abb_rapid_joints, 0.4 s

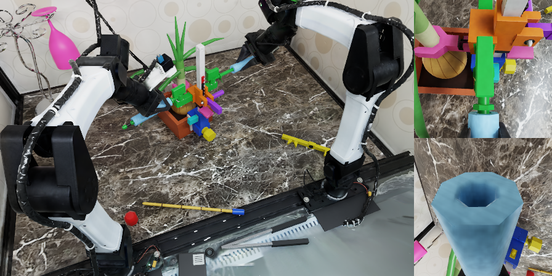R joints 6 102 92 -56 -28 78, 405 -180 194, 31 51 -80, -83 -26 -49, 23. L joints -22 87 76 -48 31 40, 313 94 200, 21 -62 -76, -94 -34 2, 23. Camera -237 166 730, 59 -21 -78, -34 -94 0
T_ROB_R: MoveAbsJ [6.2,101.7,92.0,-55.7,-28.3,78.5], vmax, fine, tool0;
T_ROB_R: g_MoveTo 23.4;
T_ROB_L: MoveAbsJ [-22.1,87.5,75.6,-48.4,30.5,40.4], vmax, fine, tool0;
T_ROB_L: g_MoveTo 23.5;

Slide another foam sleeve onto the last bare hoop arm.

T_ROB_R: MoveAbsJ [8.3,99.7,90.7,-55.1,-26.7,80.9], vmax, fine, tool0;
T_ROB_R: g_MoveTo 0.0;
T_ROB_L: g_MoveTo 0.0;
